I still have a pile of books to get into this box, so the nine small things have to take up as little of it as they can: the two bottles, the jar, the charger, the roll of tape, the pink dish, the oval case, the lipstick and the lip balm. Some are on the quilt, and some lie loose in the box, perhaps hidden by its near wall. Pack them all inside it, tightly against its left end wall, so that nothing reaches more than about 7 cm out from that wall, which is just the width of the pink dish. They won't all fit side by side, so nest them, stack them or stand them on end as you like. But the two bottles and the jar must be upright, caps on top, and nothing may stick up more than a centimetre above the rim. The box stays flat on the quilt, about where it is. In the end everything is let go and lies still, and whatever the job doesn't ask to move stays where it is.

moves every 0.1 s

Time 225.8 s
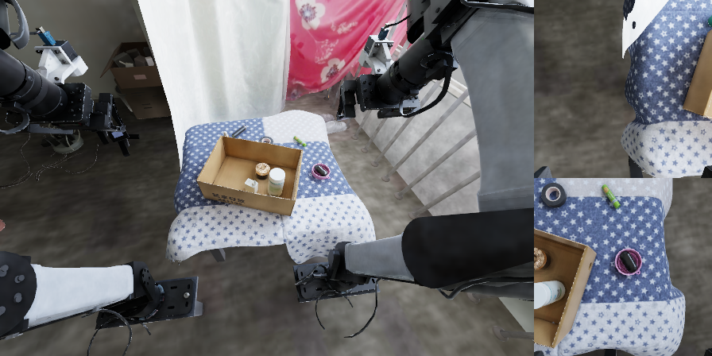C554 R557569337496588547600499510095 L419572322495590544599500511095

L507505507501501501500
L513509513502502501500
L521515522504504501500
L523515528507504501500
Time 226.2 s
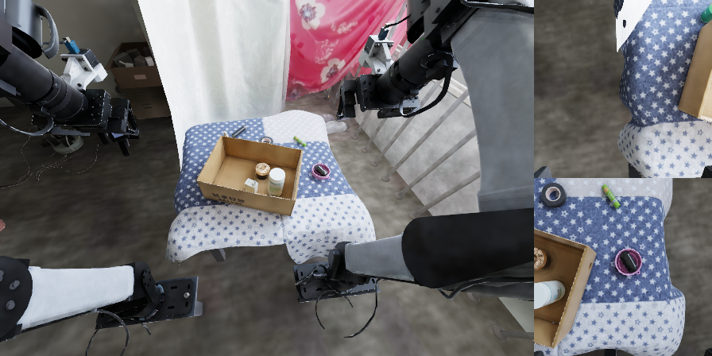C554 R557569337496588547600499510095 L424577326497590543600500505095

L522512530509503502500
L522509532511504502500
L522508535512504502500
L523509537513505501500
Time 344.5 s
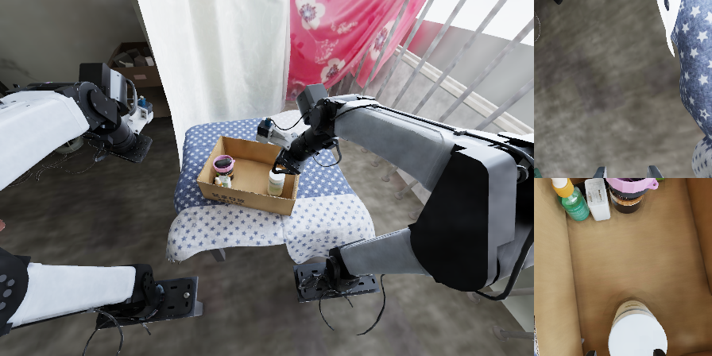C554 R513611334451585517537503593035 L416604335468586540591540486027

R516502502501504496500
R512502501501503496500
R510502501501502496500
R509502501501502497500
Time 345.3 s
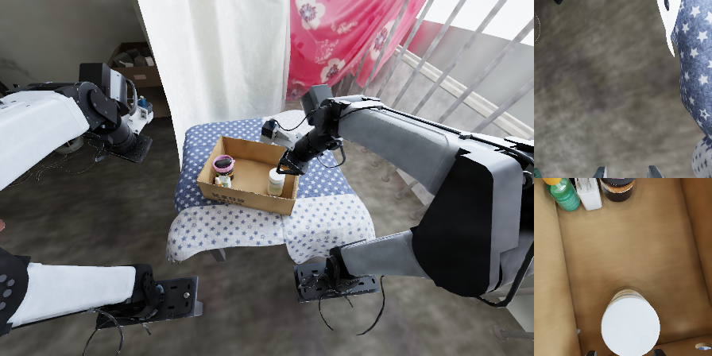C554 R516612334454587519541502591035 L416604335468586540591540486027

R502501501
hold
hold
R499499502
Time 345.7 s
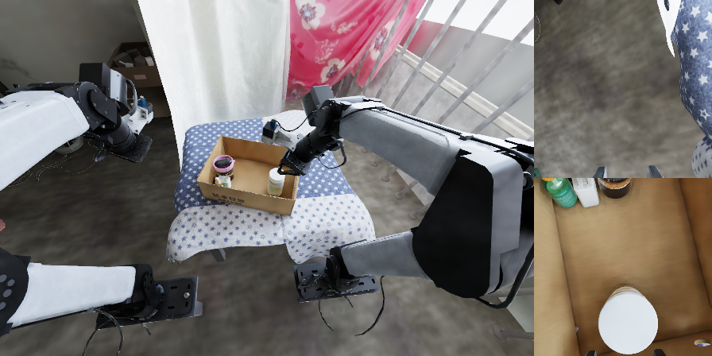C554 R517612334454587519541501591035 L416604335468586540591540486027

R499499501
hold
hold
hold
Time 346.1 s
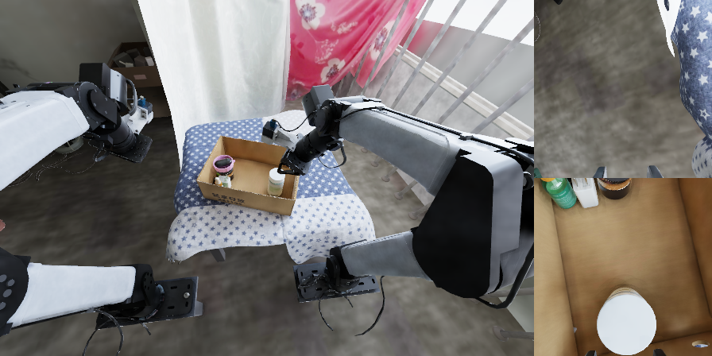C554 R517612335454587520540500592035 L416604335468586540591540486027

R497510502499500500532
R495519504499500500532
R495524505498501500516
R496525505
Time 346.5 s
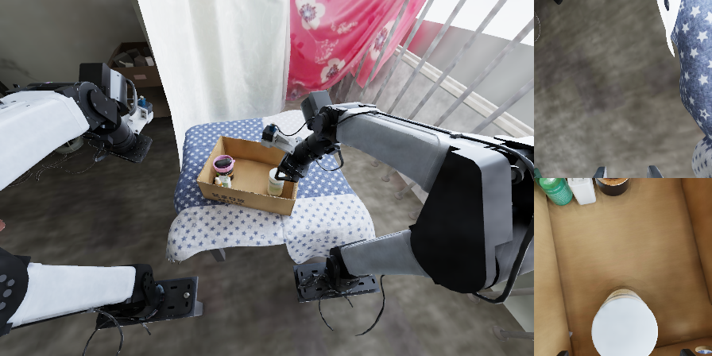C554 R517615335454587520540500592066 L416604335468586540591540486027

R496521505
R496518504
R496516503500501500500
R496515502
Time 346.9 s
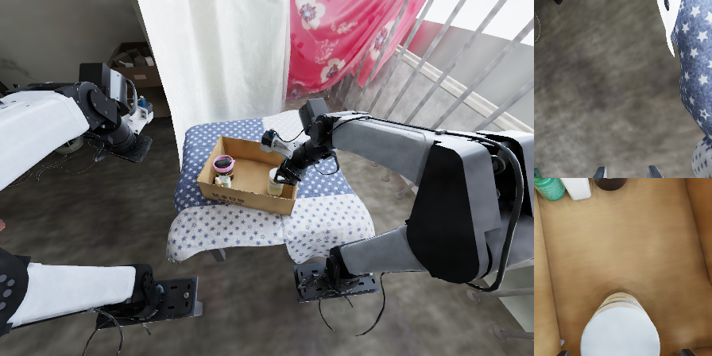C554 R516621336454586521540500592066 L416604335468586540591540486027

R496515502
R497514502
R497515501
R497512500
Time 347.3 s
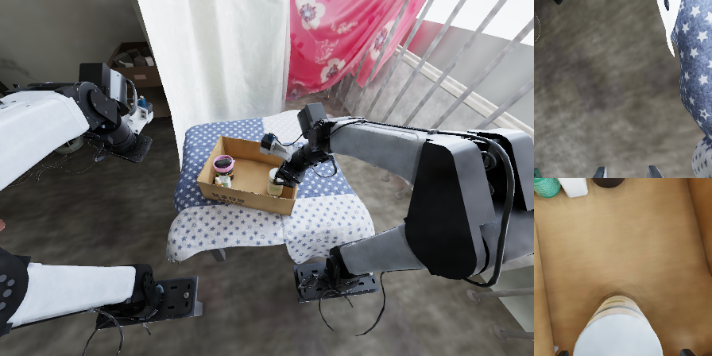C554 R516623337454586521540499592066 L416604335468586540591540486027

R498509500
R498507500
R498507499497501500500
R498507498497501500500
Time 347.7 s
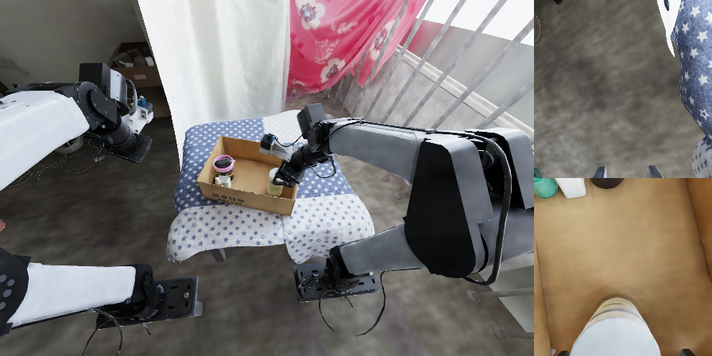C554 R516624337454586522540498592066 L416604335468586540591540486027

R498507498497501500500
R499506498497501500500
R499503499
hold
